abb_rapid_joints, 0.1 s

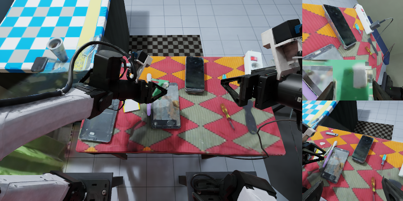R joints -18 53 58 -56 -33 -21, 252 -213 242, 68 35 -64, 34 -93 -14, 90. L joints -23 91 40 10 45 -18, 298 -24 99, 23 -86 -46, -54 -50 67, 57. Camera 52 -1 552, 42 0 -91, -1 -100 0
T_ROB_R: MoveAbsJ [-17.8,52.6,58.2,-55.8,-32.7,-21.5], vmax, fine, tool0;
T_ROB_R: g_MoveTo 90.4;
T_ROB_L: MoveAbsJ [-22.7,90.8,40.2,9.7,45.1,-17.9], vmax, fine, tool0;
T_ROB_L: g_MoveTo 56.7;

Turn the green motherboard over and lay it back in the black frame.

T_ROB_R: MoveAbsJ [-19.6,59.1,69.4,-67.8,-22.3,-25.1], vmax, fine, tool0;
T_ROB_R: g_MoveTo 91.2;
T_ROB_L: MoveAbsJ [-24.7,89.4,43.3,2.4,40.6,-0.2], vmax, fine, tool0;
T_ROB_L: g_MoveTo 40.4;
